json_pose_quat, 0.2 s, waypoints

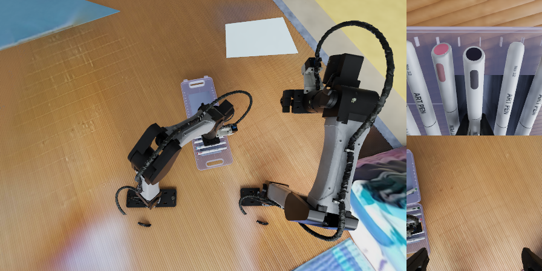R 279 -277 300, 47 -1 -88, 0 -100 1, 93. L 243 -5 21, 0 2 -100, -98 -21 0, 11. Camera -14 19 878, 30 0 -95, -1 -100 0
{"right": {"position": [0.279, -0.277, 0.300], "rotation": [0.004, 0.970, 0.003, 0.243], "gripper": 0.093}, "left": {"position": [0.243, -0.005, 0.021], "rotation": [0.005, -0.777, 0.630, 0.007], "gripper": 0.011}}

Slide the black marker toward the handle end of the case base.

{"left": {"position": [0.227, -0.017, 0.059], "rotation": [-0.008, -0.776, 0.628, -0.060], "gripper": 0.005}}
